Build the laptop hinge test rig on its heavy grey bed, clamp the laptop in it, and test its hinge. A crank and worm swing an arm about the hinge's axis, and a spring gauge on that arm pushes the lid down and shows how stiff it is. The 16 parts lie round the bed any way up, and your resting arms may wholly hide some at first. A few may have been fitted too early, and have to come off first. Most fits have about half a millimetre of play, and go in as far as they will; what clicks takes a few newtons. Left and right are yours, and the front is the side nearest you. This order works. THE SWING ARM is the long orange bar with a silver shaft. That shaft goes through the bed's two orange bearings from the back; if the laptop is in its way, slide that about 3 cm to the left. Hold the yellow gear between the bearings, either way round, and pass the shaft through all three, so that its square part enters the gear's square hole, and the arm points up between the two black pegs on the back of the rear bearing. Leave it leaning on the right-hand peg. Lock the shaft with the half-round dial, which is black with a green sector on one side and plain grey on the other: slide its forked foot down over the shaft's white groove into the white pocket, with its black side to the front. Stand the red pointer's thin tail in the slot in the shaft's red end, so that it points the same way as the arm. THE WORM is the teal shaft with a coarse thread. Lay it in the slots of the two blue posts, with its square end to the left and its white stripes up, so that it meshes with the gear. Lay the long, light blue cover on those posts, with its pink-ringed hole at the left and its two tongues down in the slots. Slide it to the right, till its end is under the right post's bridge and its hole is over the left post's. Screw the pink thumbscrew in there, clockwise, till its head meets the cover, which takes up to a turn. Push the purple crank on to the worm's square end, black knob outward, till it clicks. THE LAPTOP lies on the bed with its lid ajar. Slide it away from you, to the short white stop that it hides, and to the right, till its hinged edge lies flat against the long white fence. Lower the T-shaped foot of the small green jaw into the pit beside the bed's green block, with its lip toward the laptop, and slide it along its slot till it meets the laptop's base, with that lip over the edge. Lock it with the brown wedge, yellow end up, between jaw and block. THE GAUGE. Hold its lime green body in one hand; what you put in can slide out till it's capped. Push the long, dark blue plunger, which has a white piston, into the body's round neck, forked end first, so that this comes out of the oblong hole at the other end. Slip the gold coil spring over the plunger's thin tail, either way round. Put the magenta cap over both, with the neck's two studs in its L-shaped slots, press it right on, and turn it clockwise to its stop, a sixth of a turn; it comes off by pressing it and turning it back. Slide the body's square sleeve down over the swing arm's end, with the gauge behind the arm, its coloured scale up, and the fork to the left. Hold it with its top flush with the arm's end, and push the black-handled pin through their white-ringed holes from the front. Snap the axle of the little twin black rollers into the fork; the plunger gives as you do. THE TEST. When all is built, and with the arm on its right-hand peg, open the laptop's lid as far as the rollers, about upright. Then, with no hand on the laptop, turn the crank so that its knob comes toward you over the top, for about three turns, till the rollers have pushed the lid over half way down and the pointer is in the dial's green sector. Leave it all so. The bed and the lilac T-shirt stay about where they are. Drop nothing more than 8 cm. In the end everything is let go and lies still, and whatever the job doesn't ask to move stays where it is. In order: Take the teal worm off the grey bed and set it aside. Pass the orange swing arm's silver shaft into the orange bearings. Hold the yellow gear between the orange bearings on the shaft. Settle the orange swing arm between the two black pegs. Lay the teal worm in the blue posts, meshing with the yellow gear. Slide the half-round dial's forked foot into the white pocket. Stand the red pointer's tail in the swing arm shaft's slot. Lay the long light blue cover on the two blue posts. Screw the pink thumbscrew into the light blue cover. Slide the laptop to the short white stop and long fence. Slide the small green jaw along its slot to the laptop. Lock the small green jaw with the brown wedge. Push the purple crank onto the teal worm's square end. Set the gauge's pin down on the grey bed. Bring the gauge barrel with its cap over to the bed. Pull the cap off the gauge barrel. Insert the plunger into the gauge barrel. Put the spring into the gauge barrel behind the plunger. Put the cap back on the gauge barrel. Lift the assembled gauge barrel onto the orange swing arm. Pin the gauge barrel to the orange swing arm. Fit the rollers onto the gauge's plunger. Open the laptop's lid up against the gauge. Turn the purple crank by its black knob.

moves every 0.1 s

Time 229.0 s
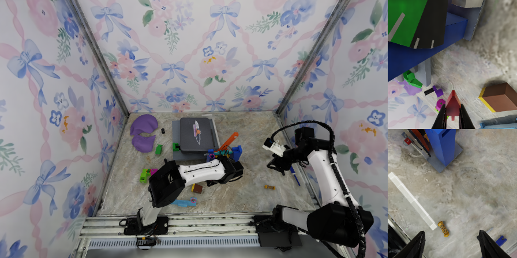C553 R599678343463588528561501579068 L517699337466580549529559424015

R511484506516481531500 L542466512546477478490
R498485502515484524500 L548469513549477472490
R493486499513489519500 L549471513549478468490
R488488496508492515500 L547475512548480464490
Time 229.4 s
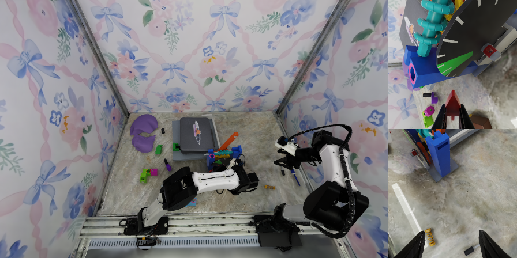C553 R604676346445576534550498586068 L532694339470561573555573461015

R487491493503495512500 L547476512547482460490
R487493492500497511500 L546479511544486459490
R488495492498499510500 L547481510542489459490
R489495492497500509500 L538484510535492464490
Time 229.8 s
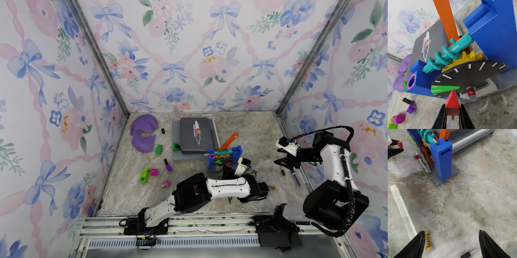C553 R604675347442573535547496588068 L546693341475539589580559496015

R489496492497500509500 L530486510528495470490
R491496492497500508500 L517488512521497478490
R493498494497500506500 L511489514516498483490
R495499495497500504500 L505494513512498489490
